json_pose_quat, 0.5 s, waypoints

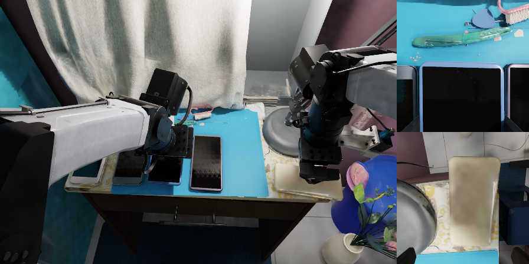R 348 -171 87, 5 -14 -99, -99 10 -6, 94. L 391 131 45, 42 -1 -91, -1 -100 1, 74. Camera 46 38 581, 59 4 -81, 6 -100 -1
{"right": {"position": [0.348, -0.171, 0.087], "rotation": [0.029, 0.667, -0.741, 0.069], "gripper": 0.094}, "left": {"position": [0.391, 0.131, 0.045], "rotation": [0.003, 0.977, -0.002, 0.215], "gripper": 0.074}}

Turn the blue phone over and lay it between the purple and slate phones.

{"right": {"position": [0.340, -0.175, 0.077], "rotation": [0.061, 0.660, -0.747, 0.058], "gripper": 0.095}, "left": {"rotation": [0.004, 0.976, -0.002, 0.216], "gripper": 0.063}}
